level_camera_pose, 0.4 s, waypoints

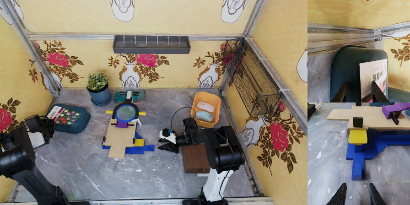R 47 845 426, -89 45 4, 5 0 100, 35. L -574 836 548, -30 56 77, 12 -78 62, 37. Camera 902, 1 76 65, 100 -1 0
R512711356411545504505500600035 L357709387470556577512422562037

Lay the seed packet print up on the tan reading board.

R512711356411545504505500600036 L357709386470557577511422562073
